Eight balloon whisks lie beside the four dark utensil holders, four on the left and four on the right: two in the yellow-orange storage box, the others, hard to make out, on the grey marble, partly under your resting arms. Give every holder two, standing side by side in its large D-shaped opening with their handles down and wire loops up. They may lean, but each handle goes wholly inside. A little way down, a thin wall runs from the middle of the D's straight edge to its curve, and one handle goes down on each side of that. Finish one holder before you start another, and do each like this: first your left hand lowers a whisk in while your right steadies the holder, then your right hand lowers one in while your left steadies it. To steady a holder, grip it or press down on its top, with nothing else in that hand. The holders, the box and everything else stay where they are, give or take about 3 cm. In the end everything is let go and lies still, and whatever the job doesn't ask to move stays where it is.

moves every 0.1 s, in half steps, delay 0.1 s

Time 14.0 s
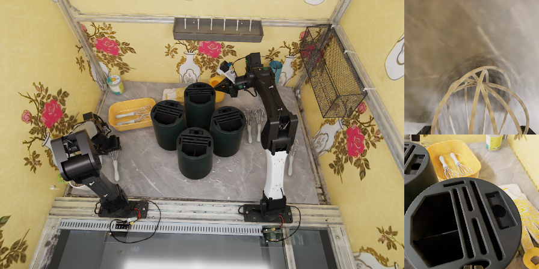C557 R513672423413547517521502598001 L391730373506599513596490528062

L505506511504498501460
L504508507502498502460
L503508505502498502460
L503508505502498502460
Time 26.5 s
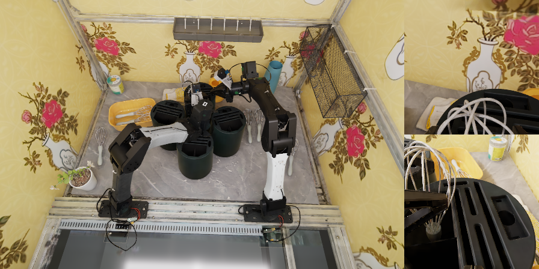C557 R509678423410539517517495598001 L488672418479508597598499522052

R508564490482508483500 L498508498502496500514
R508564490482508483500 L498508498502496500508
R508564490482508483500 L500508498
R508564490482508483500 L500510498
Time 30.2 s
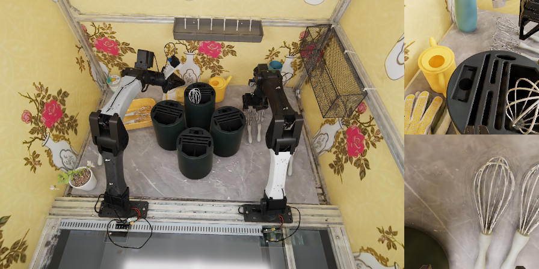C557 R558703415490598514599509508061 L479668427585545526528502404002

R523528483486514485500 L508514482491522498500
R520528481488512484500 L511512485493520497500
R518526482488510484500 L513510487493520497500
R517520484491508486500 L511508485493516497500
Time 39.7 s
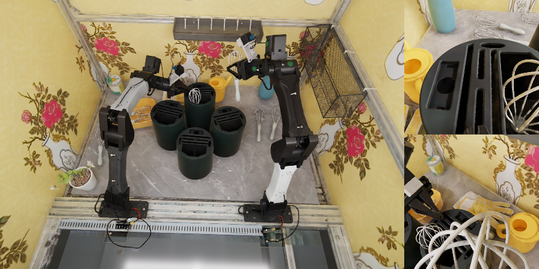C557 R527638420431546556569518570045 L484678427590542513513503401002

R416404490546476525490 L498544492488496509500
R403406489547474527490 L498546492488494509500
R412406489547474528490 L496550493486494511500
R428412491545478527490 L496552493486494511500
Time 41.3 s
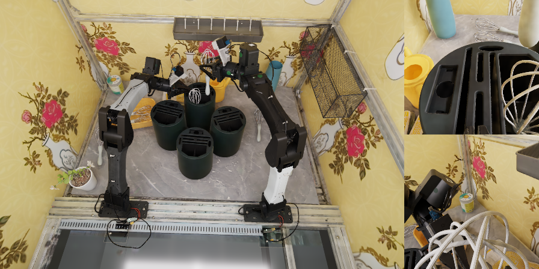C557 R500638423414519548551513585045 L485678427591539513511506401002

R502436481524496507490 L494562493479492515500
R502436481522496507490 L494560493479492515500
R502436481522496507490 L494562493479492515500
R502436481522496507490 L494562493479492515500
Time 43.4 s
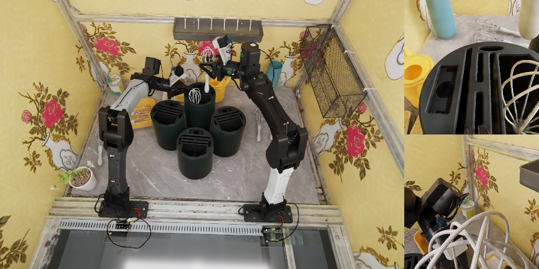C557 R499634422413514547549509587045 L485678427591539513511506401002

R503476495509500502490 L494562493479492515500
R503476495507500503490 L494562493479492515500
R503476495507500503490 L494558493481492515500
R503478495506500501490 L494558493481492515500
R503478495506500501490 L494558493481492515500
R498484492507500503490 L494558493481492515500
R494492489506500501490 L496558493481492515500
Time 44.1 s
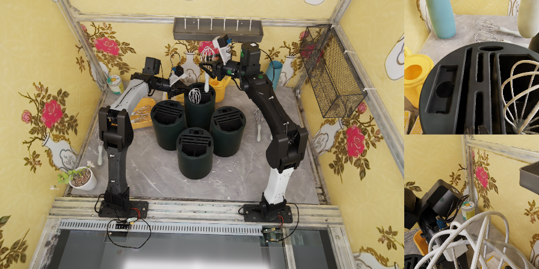C557 R499634422413514547548508587045 L485678427591539513511506401002

R494510489506500501490 L494558493481492515500
R495528489 L494558493481492515500
R498544492 L496558493481494515500
R501550496 L494558493481492515500
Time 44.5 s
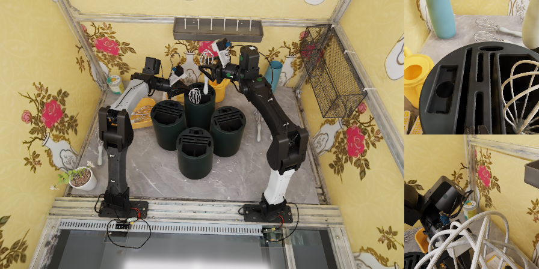C557 R498636420412513546548508588045 L485678427591539513511506401002

R501556496507502503490 L494558493481492515500
R503558493509502502490 L496558493481494515500
R503560493511502504490 L496558493481494515500
R505560493511502504490 L494558493481492515500
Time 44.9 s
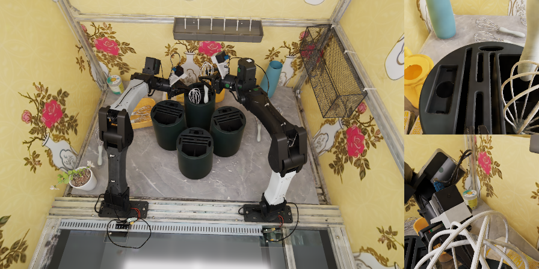C557 R499649419413515546548510587045 L485678427591539513511506401002

R503544493513502503490 L494558493481492515500
R505544493513502503490 L494558493481494515500
R505546493513502503490 L494558493481494515500
R505540495511502504490 L494558493481492515500
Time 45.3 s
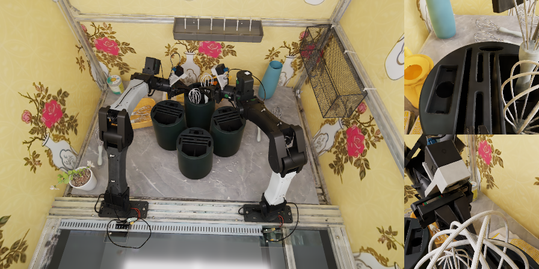C557 R499662418413515546548510587045 L485678427591539513511506401002

R503538497509502502490 L494558493481492515500
R504538499511502502490 L494558493481492515500
R502538502507502503490 L494558493481494515500
R503538503 L494558493481494515500
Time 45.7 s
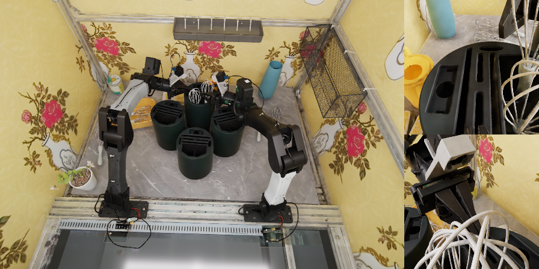C557 R500669416412512547548507588045 L485678427591539513511506401002

R501528506502502500514 L494558493481492515500
R502526508 L494558493481492515500
R502530508 L494558493481492515500
R502532508496502499491 L494558493481492515500
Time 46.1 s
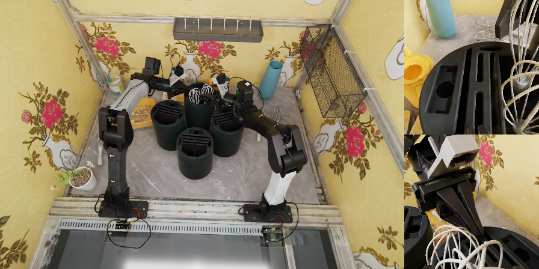C557 R500669416412510547548504588057 L485678427591539513511506401002

R502534508494502499490 L494558493481494515500
R502536508493502497494 L496558493481494515500
R502538508493502497500 L494558493481492515500
R502538508493502497500 L494558493481492515500
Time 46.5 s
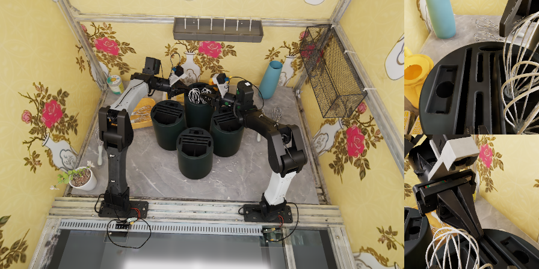C557 R500668416412509547548503588049 L485678427591538513511506401002

R502538508493502497500 L494558493481494515500
R502538508493502497517 L496558493481494515500
R502538508493502497517 L494558493481494515500
R501534506493502497510 L494558493481492515500
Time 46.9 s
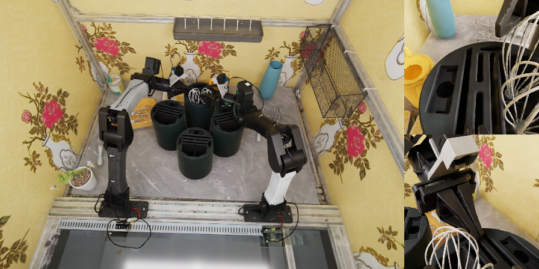C557 R500668416412509547548503588056 L485678427591538513511506401002

R501522504493502497500 L494558493481492515500
R500508502 L494558493481492515500
L496558493481494515500
R506492501 L494536493481494515500
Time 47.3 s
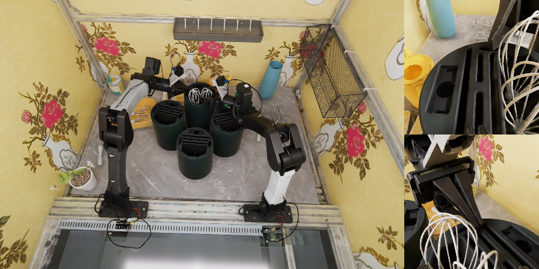C557 R500673416412511547548506588065 L485678427591538513511506401002

R510482498 L494512493481492515500
R526462488 L488482492483494514500
R538440477 L481454496486494511500
R544420466 L459448501494494511500
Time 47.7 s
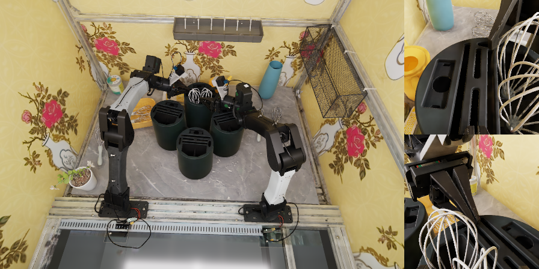C557 R501673416413513547548508587065 L484677426589544512513499401002

R537410455503500497500 L439454501501492514500
R517428449500498492500 L415486502500490520540
R503450450497498488500 L400514510502488526540
R498466462495498489500 L414524511501490524536
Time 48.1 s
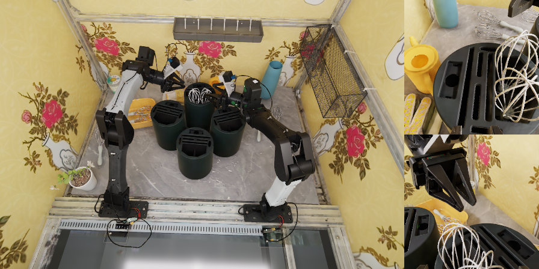C557 R506663411413513548549506587065 L477669426586549515517501401030

R492472465495500489460 L420532509504492528515
R482470463497500488460 L420534509506492529508
R477466460499502488460 L414534511509492531500
R475464462501502487479 L406536512507492533500
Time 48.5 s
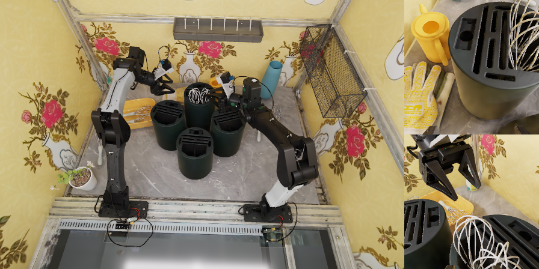C557 R504663406414521547549508587021 L464674427578559518521503402055

R476468464501504487489 L404540511506494536500
R474474467501504487500 L406544509506494536500
R482476473502504489500 L428534508506496527500
R480478476502504489505 L428538506503498530500
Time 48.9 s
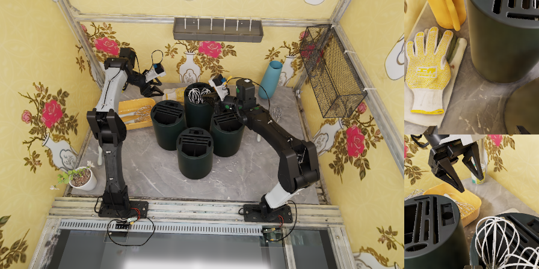C557 R499663401415527545549507587000 L451680428568570522524507403055

R478476474504506489505 L423536503503498532500
R471476470504504489505 L415542504502498536500
R478472474504504491505 L427536504503498530500
R479474478504504491505 L425542502499498531500
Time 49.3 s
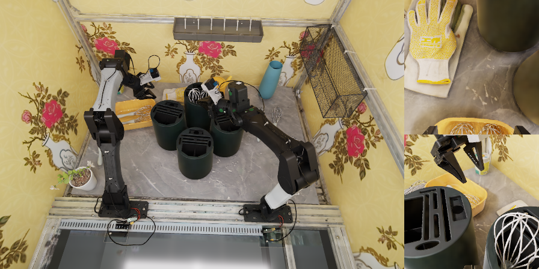C557 R494666398417533545549506587000 L442684428559578523524511403055

R475478479504506491500 L422550501497498533500
R465482473504504489500 L414556501496498538500
R461488472502504489500 L407562498495498540500
R462492478501506487500 L405562498495498542500
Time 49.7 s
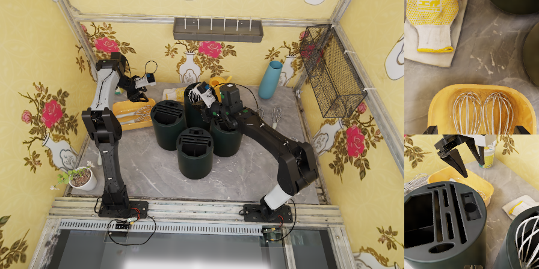C557 R488668394419539544550504587001 L430692428544587522523513404055

R468496485500506490500 L414556501496498540500
R471500488500506490500 L423548503498498535500
R476506493498506490500 L432536507499500531500
R480506494496506491500 L440528507500500527500
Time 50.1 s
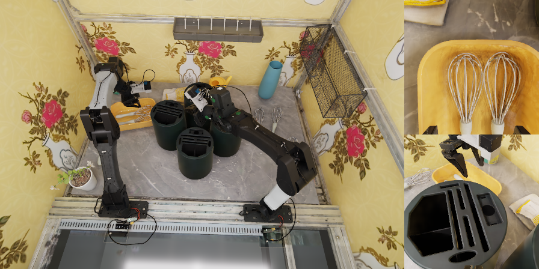C557 R482669390421542545550501587001 L421699426531593519521512403055

R483500496499506494500 L448526505501500524500
R489492498499506496500 L456520506502498518500
R489490498 L462516506501498516500
R490490500498504498500 L465504508503498514500
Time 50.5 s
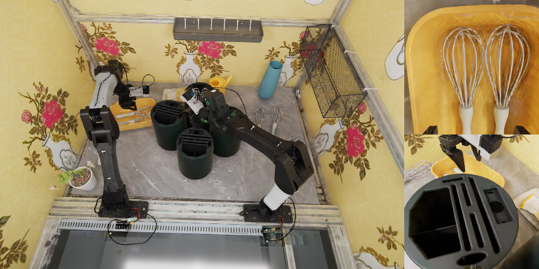C557 R479672389424547545551500586001 L414705426520597516519512403055

R487490499 L467504507503498514500
R487490497500502498500 L469508507503498514500
R487490495 L468510505503498512500
R489488496500502498500 L470510505503498512500
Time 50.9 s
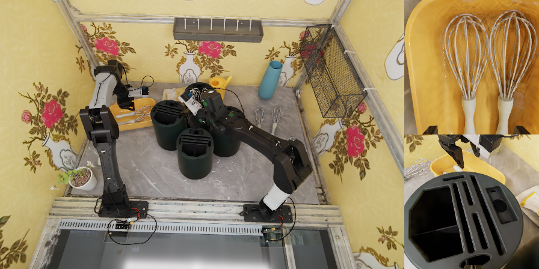C557 R478673388425548545552500586001 L412705426516597517519513403055

R492486500 L475504506502498510500
R496484501 L479498507504498507500
R498482500 L483494506503500505500
R498482500 L485494505
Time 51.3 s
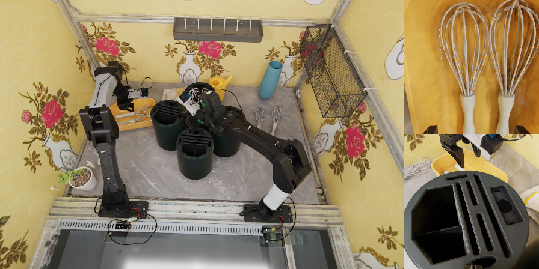C557 R477674388425549545551500586001 L410707426513598516519513403055

R498482500 L485494505
R496482501 L485494505
R496482501 L485494507
R496482501 L485494505
R496482501 L485494507
R496482501 L485494507
R496482501 L485494507
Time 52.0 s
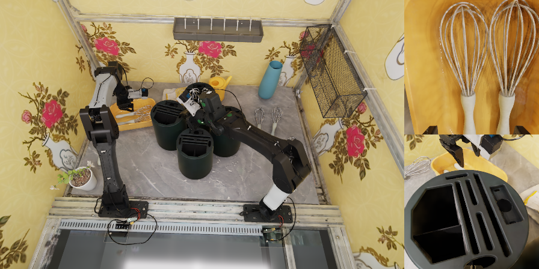C557 R477674388425549545551500586001 L410707426513598516518513402055

R498484498 L485494507
R500492498 L485494507
L485494505
L487496505
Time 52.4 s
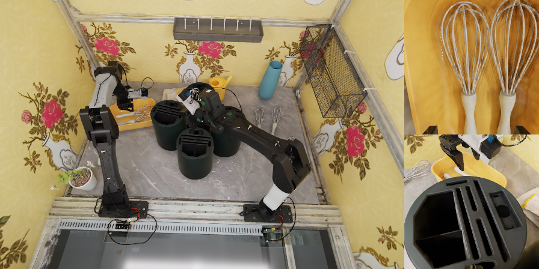C557 R476672388425548545552500586001 L409707426512598516518514403055

L490498502
L495498503
L497498503
L497498503
R500496500 L497498503
L497498503
R500496500 L497498503
L497498503
R500496500 L497498503
R500496500
hold
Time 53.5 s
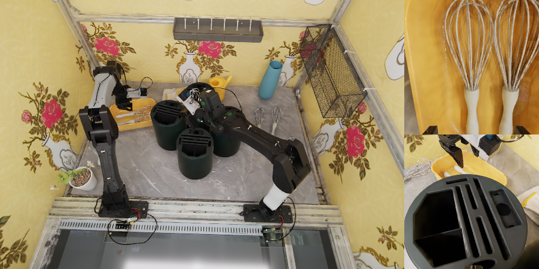C557 R476672388425549545552500585001 L408707427511598517518515403055

hold
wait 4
L508518508496498499500
L516534515491496498500
L523558520487496497500
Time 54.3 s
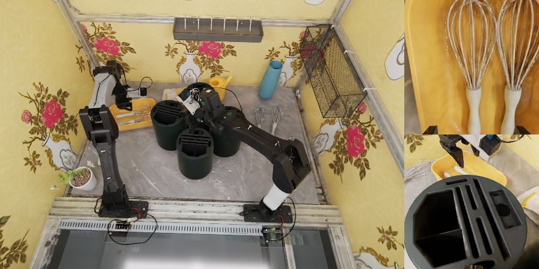C557 R476672388425549545552500585001 L408707428511598517518515403055

L528576516481494496500
L531580510485494497500
L532580505489496498500
L533568501496498499500
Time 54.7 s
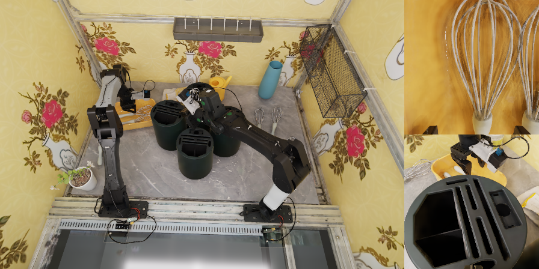C557 R476672388425549545552500585001 L409720432512599510520508402055

L531560510
L534550513
L534538517
L531532512
